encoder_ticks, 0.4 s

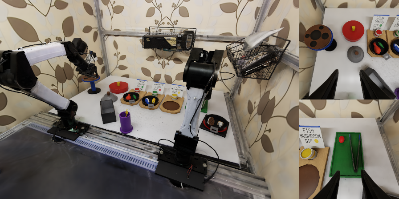R joints -7 91 50 -4 -4 -5, 421 -342 104, 72 0 -69, 0 -100 0, 48. L joints 4 56 57 -54 1 4, 264 323 210, 59 3 -80, 2 -100 -2, 51. Camera -390 -300 533, 80 29 -52, 34 -94 0
1974,3082,2619,2006,1997,1989,48,2095,2683,2692,1438,2062,2093,51

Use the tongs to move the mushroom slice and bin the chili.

1943,3243,2583,2338,1972,1992,47,2115,2680,2677,1425,2094,2116,52
